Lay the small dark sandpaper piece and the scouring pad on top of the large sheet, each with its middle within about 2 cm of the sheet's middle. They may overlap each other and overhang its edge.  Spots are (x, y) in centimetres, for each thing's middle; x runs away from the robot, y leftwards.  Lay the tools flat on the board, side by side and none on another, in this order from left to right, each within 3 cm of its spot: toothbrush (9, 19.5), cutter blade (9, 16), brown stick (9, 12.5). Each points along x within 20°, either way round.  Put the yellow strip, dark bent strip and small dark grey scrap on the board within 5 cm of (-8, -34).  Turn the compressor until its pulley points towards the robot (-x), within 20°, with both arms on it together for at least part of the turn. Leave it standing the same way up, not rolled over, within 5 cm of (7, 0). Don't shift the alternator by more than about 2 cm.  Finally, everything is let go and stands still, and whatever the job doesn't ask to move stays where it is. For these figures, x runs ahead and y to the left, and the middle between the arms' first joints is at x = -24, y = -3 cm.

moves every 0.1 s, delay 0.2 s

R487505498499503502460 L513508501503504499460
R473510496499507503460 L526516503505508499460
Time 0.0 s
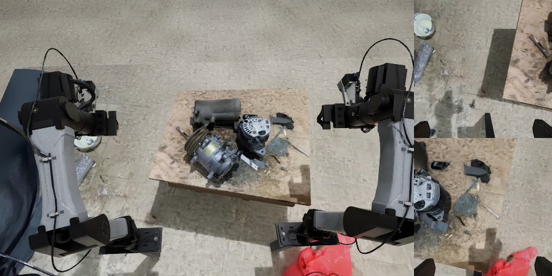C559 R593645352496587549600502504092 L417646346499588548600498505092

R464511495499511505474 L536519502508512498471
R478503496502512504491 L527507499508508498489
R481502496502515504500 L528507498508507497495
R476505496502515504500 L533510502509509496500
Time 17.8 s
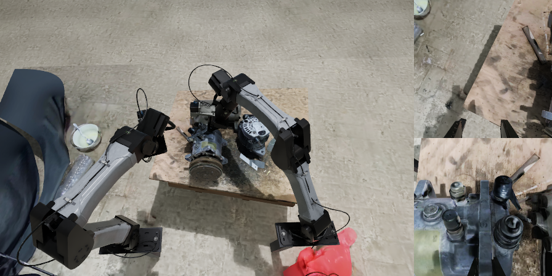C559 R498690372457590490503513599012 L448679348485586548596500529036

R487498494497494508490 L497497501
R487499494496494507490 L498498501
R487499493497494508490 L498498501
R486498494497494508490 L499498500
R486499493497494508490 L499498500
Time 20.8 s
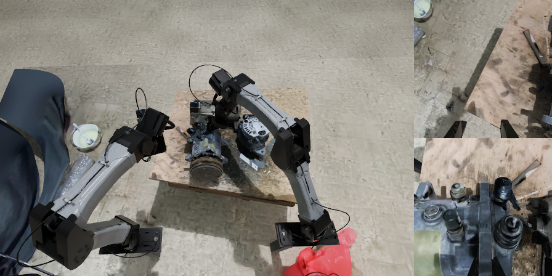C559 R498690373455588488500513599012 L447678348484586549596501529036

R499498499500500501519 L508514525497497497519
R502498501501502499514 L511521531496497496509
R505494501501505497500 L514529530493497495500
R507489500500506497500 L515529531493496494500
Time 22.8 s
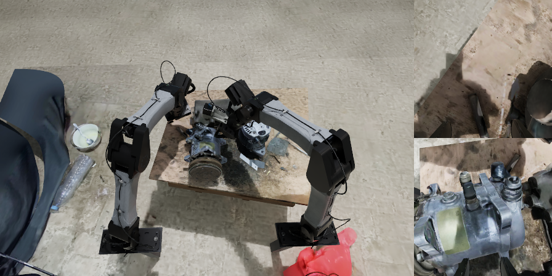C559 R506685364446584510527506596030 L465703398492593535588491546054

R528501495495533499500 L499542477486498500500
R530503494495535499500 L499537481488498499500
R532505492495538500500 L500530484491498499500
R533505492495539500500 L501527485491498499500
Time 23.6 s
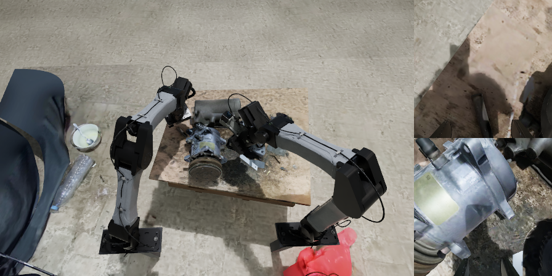C559 R519692356455585527568513573030 L464710396491596528588494548054

R535506495497542501500 L501525487492499499500
R535506496498542502500 L501525487492499499500
R536506496498542502500 L501525487492499499500
R536506496499542502500 L501522489493499499500
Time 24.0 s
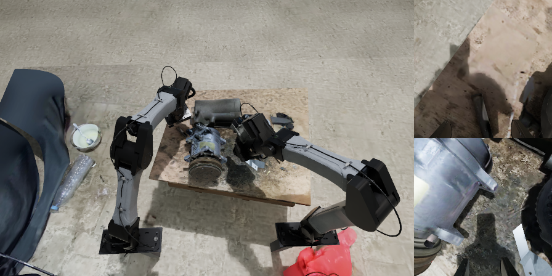C559 R527697350465587536587516547030 L464710396491596528588494548054

R535505497499542502500 L500515492495499499500
R536505499500542502500 L501506496
R536505501500542502500 L500502498
R538506501500542502500 L500502498
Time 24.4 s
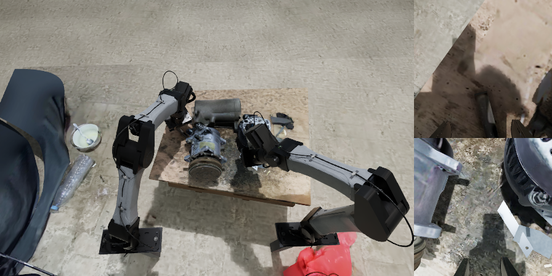C559 R533700347474588540596517523030 L464715393491597522588497548054

R538506503500542502500 L500502498
R539506505501542501500 L500502498
R540505508501542501500 L499502498
R541506511501542501500 L499502498
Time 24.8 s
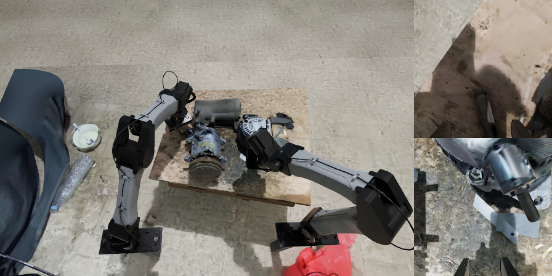C559 R541704345487589543598519491030 L464715393492597522587497548054

R543507514501542500500
R543509514500541499500
R538512505499533497500
R531512499500524495500
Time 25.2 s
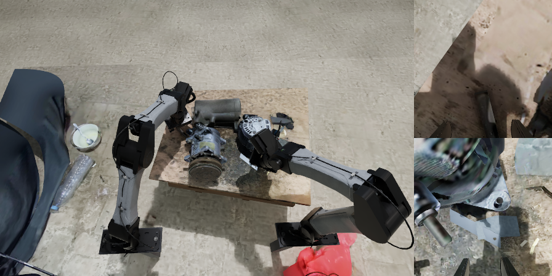C559 R549707348498591542590519462030 L464716393492597522587497548054

R526511495500518494500
R526511494500515493500
R524508495500514494500
R523507496501513494500
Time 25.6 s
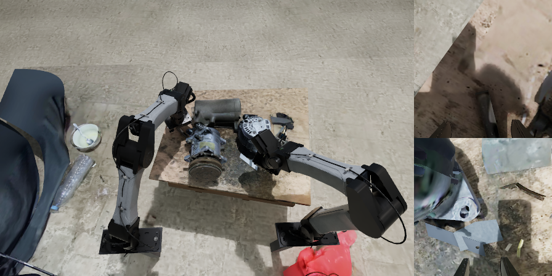C559 R552711346503592538586517453030 L464716393492597522587497549054

R522506497501512494500
R522506497501512494500
R521505498501512494500
R521505498502512494500
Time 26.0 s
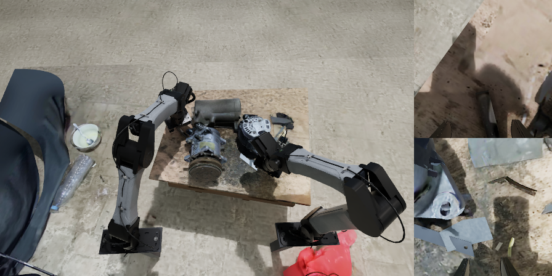C559 R554714344506593535586513451030 L464716393492597521587497549054

R519503500502512494500
R518501501503512495500
R517498503504512495500
R517497503504512495500
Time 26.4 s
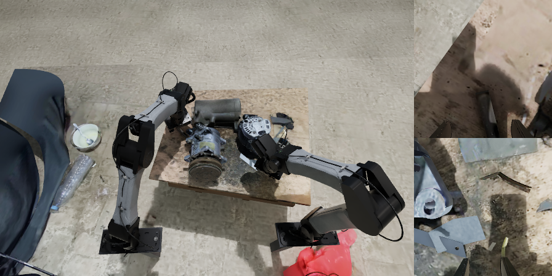C559 R555716343507594533587511451030 L464716393492597521587497549054

R517497503504512496500
R517497503504512496500
R517497503504512495500
R517497503504512496500
R517497503504512496500
R517497503504512496500
R517497503504512495500
R517497503504512496500
R514497503504511496500
R513497502504510496500
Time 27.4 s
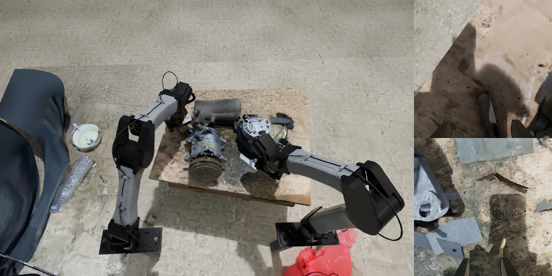C559 R556716343508594533586510450030 L464716393492597521587497549054

R513497502504509496500
R512498502504509497500
R512498502503508497500
R512497502503508497500
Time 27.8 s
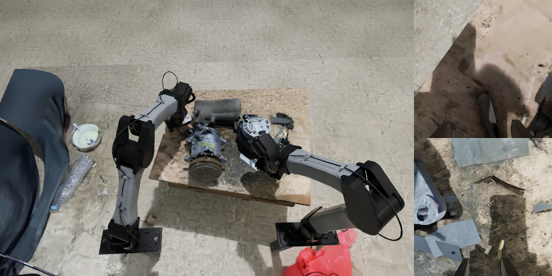C559 R556716343509594534585510449030 L464716393492597521587497549054

R511497502504508497500
R511497502504508497500
R511497502504508497500
R511496503504508497500
R511496503504508497500
R509496503503507498500
R508496502503507498500
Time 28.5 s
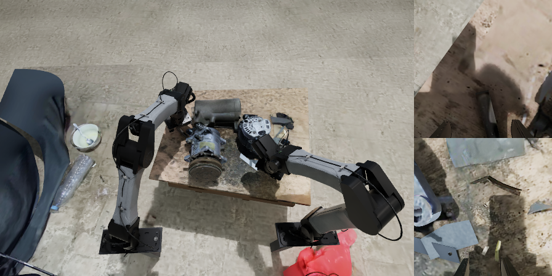C559 R557716343511594534585509448030 L464716393492597521587497549054

R508497502503507498500
R509499503502507498487
R509502503501508498487
R509504502500508499494
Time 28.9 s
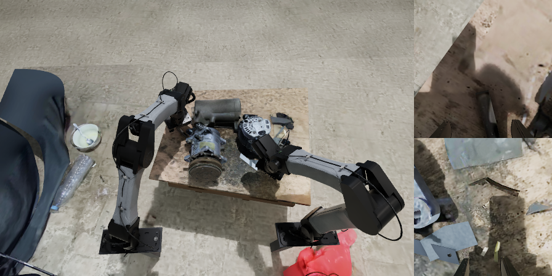C559 R557716343511593534584509447026 L464716393492597521587497549054

R509506502499508499500
R509506502499508499500
R507506502499508500500
R506507502499507500500
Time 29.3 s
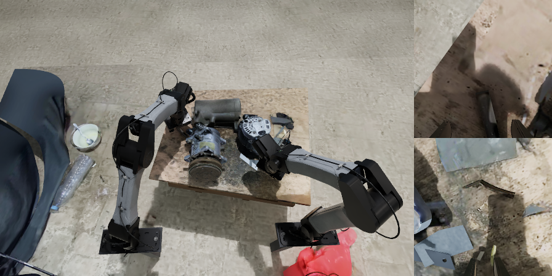C559 R559718343513594531583507445017 L464716393492597521587497549054

R505507501499507500500
R505507501499506500500
R505507500499506499500
R506508499498506498500
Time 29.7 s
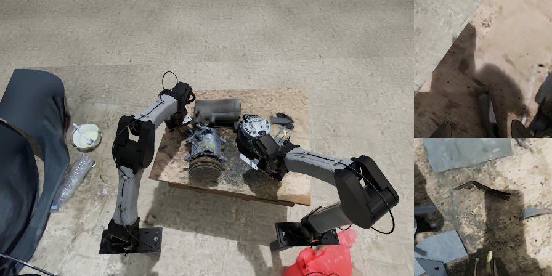C559 R560719343514595529582505443017 L464716393492597521587497549054

R506507498498506498500
R506507498498506498500
R506507499499506498500
R506507499499506498500
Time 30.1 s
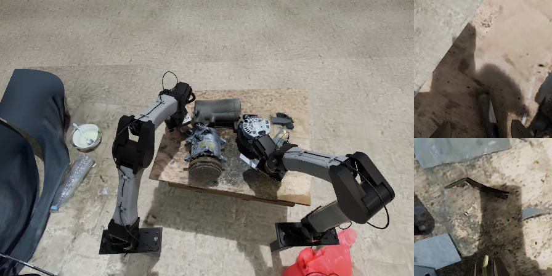C559 R561722342516595526582502443017 L464716393492597521587497549054

R506507499499506498500
R500500500500500500500
hold
R500499500
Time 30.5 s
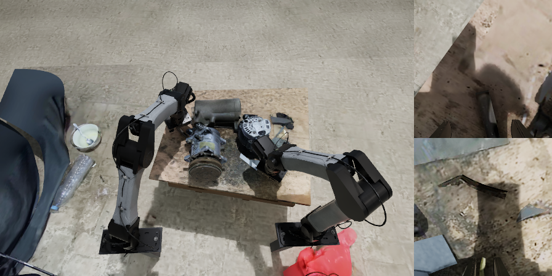C559 R561723341517596524582500443017 L464716393492597521587497549054

hold
hold
R500499500500502500495 L500502501
R500499500500503501495 L500505502
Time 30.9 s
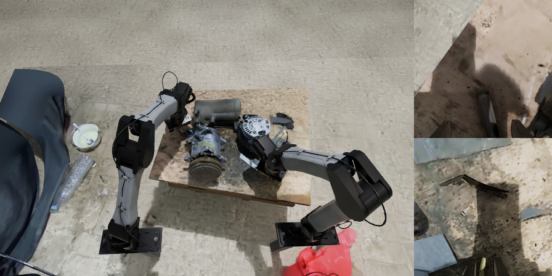C559 R561723341517596524583500444017 L464716393492597521587497549054

R500499500500502500495 L500506502
R501499500501502500495 L500509503500501501500
R501499500501502500495 L500512504
R502499500501502500495 L500513504
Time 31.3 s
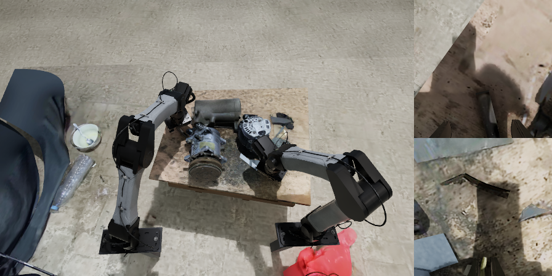C559 R560723341516596524583500444010 L464716393492597521587497549054

R502499500 L499514502499502501500
R502499500 L499513501
R502499500 L499512502
R502499500 L499512501498502501500
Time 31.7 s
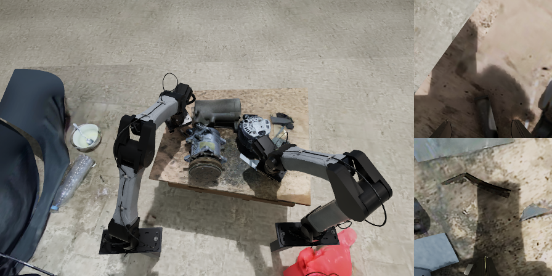C559 R560723341516596524583501444003 L464719393491597521587497549054

R502499500501503499509 L499513500497502501500
R502499500 L500512501498502501500
R502499500 L500510501
R502499500 L501509501498502501500
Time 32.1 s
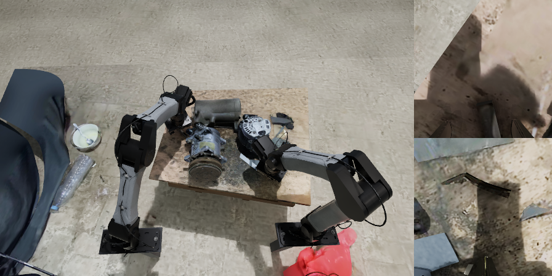C559 R560723341516596524583501444003 L464721393491598519587499549054

R502499500 L501509501
R503499501 L500511501498502501500
R503499501 L501511501
R500500500500500500500 L500500500500500500500
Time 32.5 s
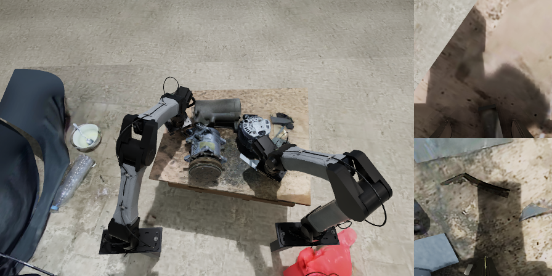C559 R560723341516596524582501443003 L463723392490598518587500549054

hold
L500500500
hold
L500500500500500500495
L500500500500500500495
L500500500500500500490
L500500500500500500490
L500500500500500500490
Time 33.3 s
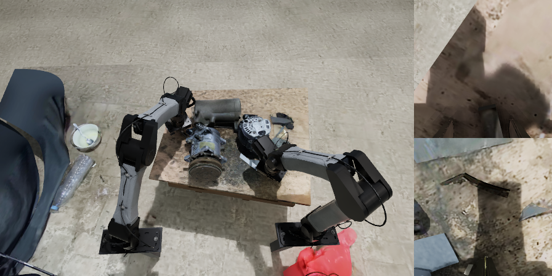C559 R560723341516596524582501443003 L463723392490598518587500549046

L500500500500500500490
L500499500500500500490
L500500500500500500490
L500499500500500500490
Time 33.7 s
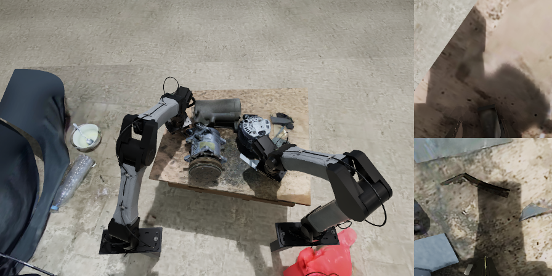C559 R560723341516596524582501443003 L463723392490598518587500549032

L500500500500500500490
L500499501500500500490
L500499501500500500491
L501499501501500500493
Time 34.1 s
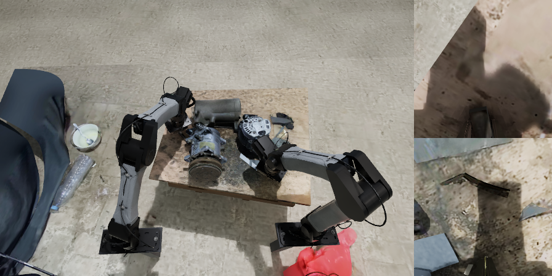C559 R560723341516596524582501443003 L463723392490598518587500549015

L501499502501500500493
L501500500500500500495
L501500500500500500495
L501499501500500500505
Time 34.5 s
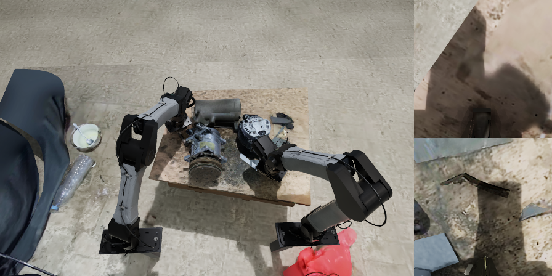C559 R560723341516596524582501443003 L463723392490598518587500549013

L500500501
L501499501
L501499502
hold
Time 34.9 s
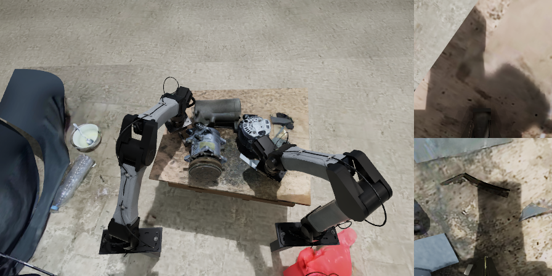C559 R560723341516596524582501443003 L463723392490598518587500549014

L501499502
L501499502
L501499502
L501499502
L501499502
hold
L501499502
L501499502
L501499502
hold
hold
L501499502
L501499502
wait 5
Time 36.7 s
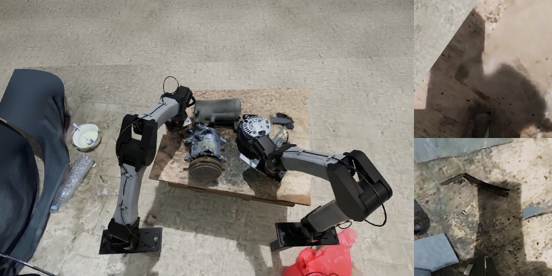C559 R560723341516596524582501443003 L463723393490598518587499549014

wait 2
R496484506506500504500 L501483503504500499500
R492468512512500508500 L502465507508500497500
R505470503512506507500 L495465502509506495500
R521482489508511503500 L487465496511511492500
R526496483503512499500 L484471491509512492500
R531499482502515498500 L487480484505515493500
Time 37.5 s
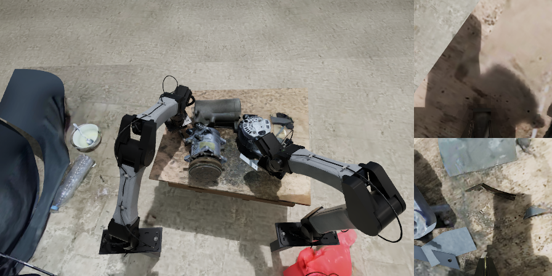C559 R560715342510593534580513442003 L463719393495597524588493547014

R534497483503517498500 L496487480504518493500
R530497486504516498500 L501489480504518493500
R525507484499511495500 L507486481505517493500
R521518480494506493500 L512485481506517492500
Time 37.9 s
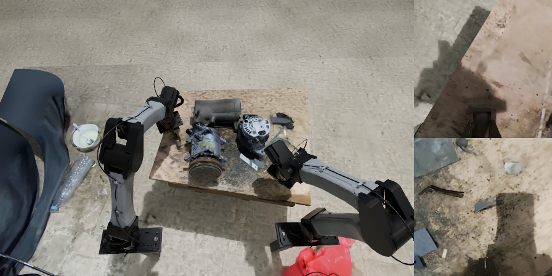C559 R570715334517593532571511431003 L458717389504596527592486536014

R522526475490504491500 L515485478506517492500
R517520482492503493500 L512486483505514494500
R510509492496502496500 L518486479506516493500
R505502499 L523487476507518492500
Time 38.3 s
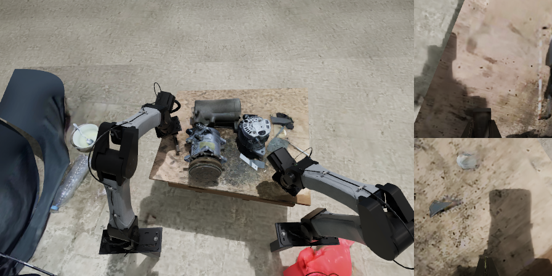C559 R575721328523594524569502428003 L460716384513595528594479525014

R504501500 L520488477506516493500
R504500500 L514494479502512495500
R504500500 L509501481500508497500
R504500501 L505505481499506499500
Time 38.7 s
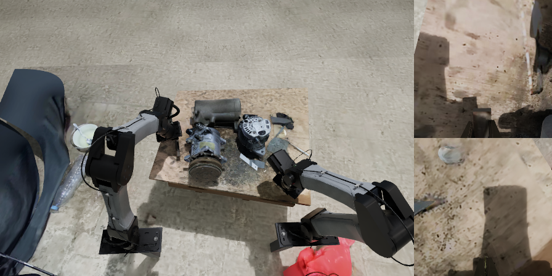C559 R576722326524594522569499427003 L464716378523593528595472513014

R504500501 L504504483499505499500
R504500501 L504501486500505499500
R504500501 L504500488500505499500
R504500501 L504501489500504500500
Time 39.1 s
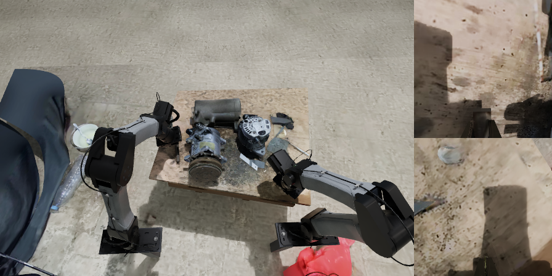C559 R576722326524594522569499427003 L464719374523594524595473513014

R504500500 L504501489500504500500
R504500500 L503503487499504500500
R503500501 L503504487499504500500
R503500501 L503503488499504500500
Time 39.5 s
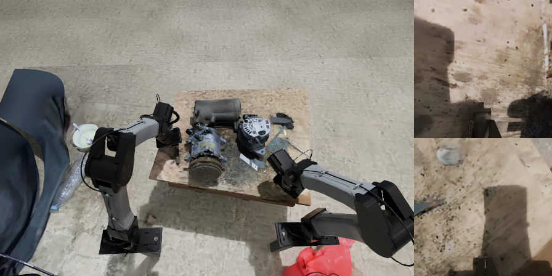C559 R576722326524594522568499427003 L463721373523595522595473513014

R503500500 L503501490500504500500
R503500500 L503500491500504499500
R503500501 L503501491500504499500
R503500501 L504500491500504499500
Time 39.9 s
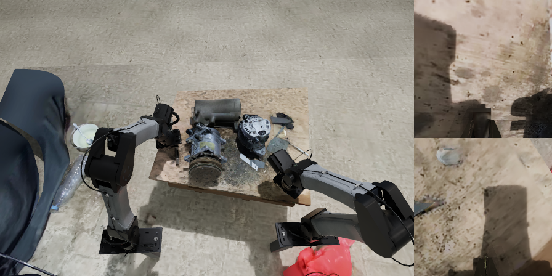C559 R576722326524594522568499427003 L463721372523595522596474513014

R503500500 L503500491500504500500
R503500500 L503500492501504500500
R503500500 L503500492501504500500
R503500501 L503500492500504500500
R502500501 L504499493501504499500
R502500500 L504499493501504499500
R502501500 L503499493501504499500
L504499493501504499500
R502501500 L504499493501503500500
R502500499 L503499493501503500500
R502500500 L503499493501503500500
L503499493501503499500
L503499493501503499500
L503499493501503499500
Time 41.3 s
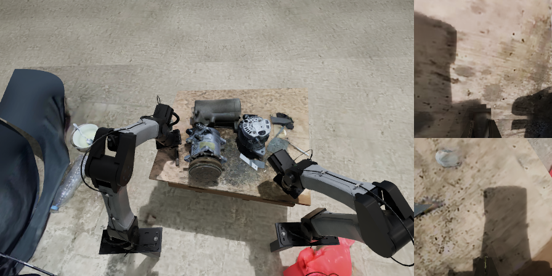C559 R576722326525594522568499427003 L463722371523595521596474513014

L504499493501503499500
L504499493501503499500
L504497495501503500500
L504496496502503499500
L504495497502503499500
L504496496501503500500
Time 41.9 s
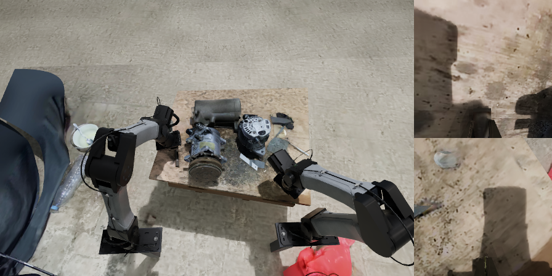C559 R577722326526594522568499427003 L463723370523595521596474513014

L504496496501503500500
L504495496501503500500
L503495497501503500500
L503495497501503500500
R500500500500500500521 L503495497501503499514
R500500500500500500521 L503495497502503499513
R500500500500500500511 L502496497501503500508
L500497496
L500497497
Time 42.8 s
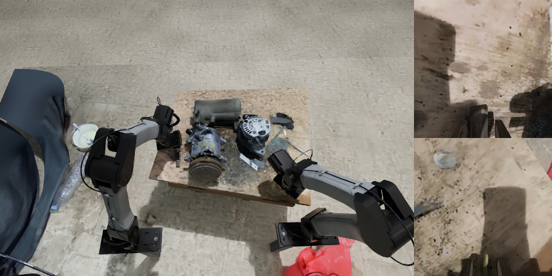C559 R577722326526594522568499427024 L464722370525595520595472512026

L500497497
L500497497
L500497497
R495488507507500504500 L501480501506502500500
R491476514514500508500 L502463506511502499500
R491477518515495507500 L494452503512501501500
R494485518511489502500 L486451498509501503500
R497494515506485498500 L480458495506500505500
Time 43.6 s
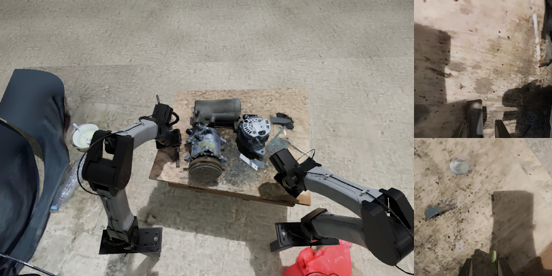C559 R575718329521593530568508427024 L464717371526593525595471510026

R498496514505483496500 L476461496506500506500
R497496513505481495500 L471458499508500506500
R497496513505481495500 L470455500509500506500
R497496513504481495500 L468456499510500507500
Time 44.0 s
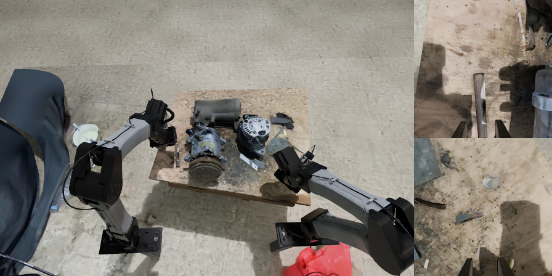C559 R574716334517590540576513437024 L460706366523594526596474508026

R497496513504480496500 L467459496509500507500
R496496513504480496500 L466463493509500507500
R494497512504479497500 L465463492509500507500
R492497512504478497500 L465464490508501507500
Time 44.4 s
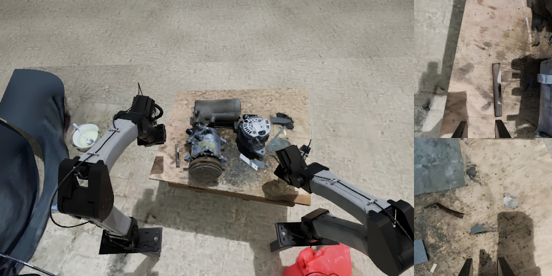C559 R575714340514586548587512453024 L449694362518593531598479507026

R492498511504478497500 L466467489507501508500
R491497511504478497500 L466466490507501508500
R491497511503478497500 L465464490508501508500
R490497511503478498500 L465464491508501508500
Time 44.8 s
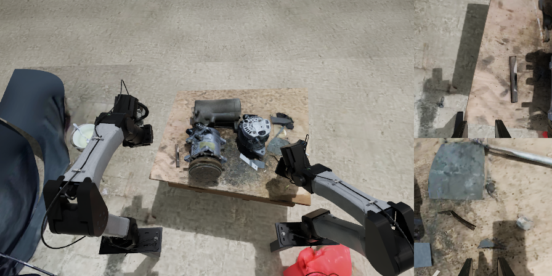C559 R575714344510584554594510467024 L440687358513593534599484506026

R489498512504478498500 L465464489508501508500
R489499511503477497500 L465464488508502508500
R489500510503477497500 L466465488508502508500
R489499510503477497500 L467465488508502508500
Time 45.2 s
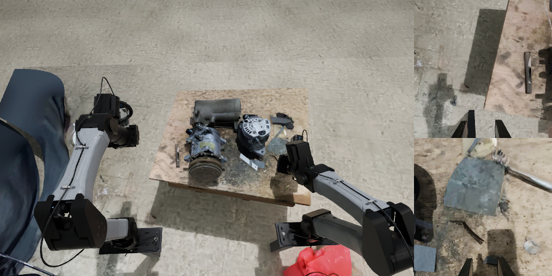C559 R574712349502580560599507487024 L428677352507592537599490506026

R488498511504477498500 L467465487507502508500
R488498511504477498500 L468466487506503507500
R486496514505474498500 L479474493506503505500
R485495516506472497500 L491483499506504503500
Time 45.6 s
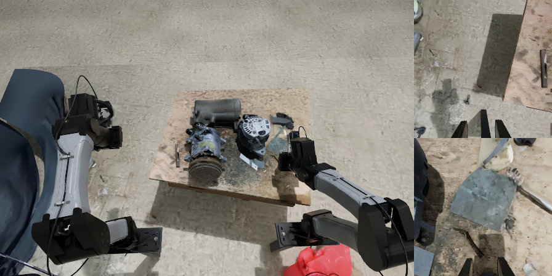C559 R574712353497578562600502502024 L418670347501591541600496507026

R484492520507469497500 L499489501504503501500
R482488523509468497500 L500490502504502501500
R481482527511467498500 L500490502504501500500
R480479529512466498500 L500490502504501500500
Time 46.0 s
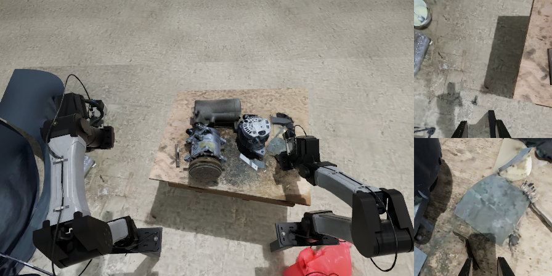C559 R574714357486578561596497527024 L414667346499591542600499505026

R482488516507474500500 L500490502504500500500
R484496504504482501500 L500490502504500500500
R486500497502488503500 L500490502504500500500
R489503495500492503500 L500490502504500500500
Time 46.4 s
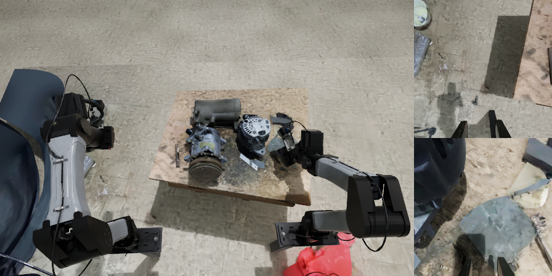C559 R572713362475577559587492548024 L414667346499591542600500504026

R491505493499494504500 L500490502504500500500
R492507492498496504500 L500490502504500500500
R492507492498496504500 L500491502503500500500
R492506492498496504500 L500494502
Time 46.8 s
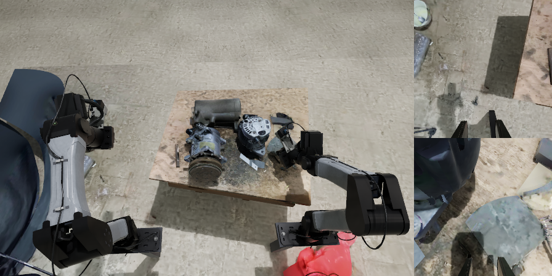C559 R572715361473577558586492551024 L414666346499590543600500504026

R492505493498496504500 L500498501
R492505493499497504500
R492504494499497504500
R492502495499497504500
